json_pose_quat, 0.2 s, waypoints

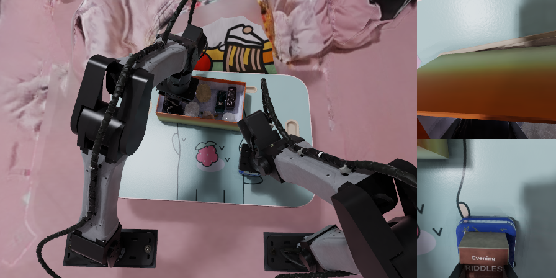R 221 -110 56, 17 7 -98, -11 -99 -9, 33. L 408 108 41, 3 17 -98, -24 -95 -17, 44. Camera 57 3 819, 28 1 -96, 2 -100 0
{"right": {"position": [0.221, -0.110, 0.056], "rotation": [0.038, -0.994, 0.058, -0.085], "gripper": 0.033}, "left": {"position": [0.408, 0.108, 0.041], "rotation": [0.088, -0.989, 0.123, -0.003], "gripper": 0.044}}

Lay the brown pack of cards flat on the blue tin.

{"right": {"position": [0.222, -0.110, 0.054], "rotation": [0.030, -0.995, 0.057, -0.080], "gripper": 0.030}, "left": {"position": [0.409, 0.107, 0.030], "rotation": [0.088, -0.989, 0.122, -0.008], "gripper": 0.038}}
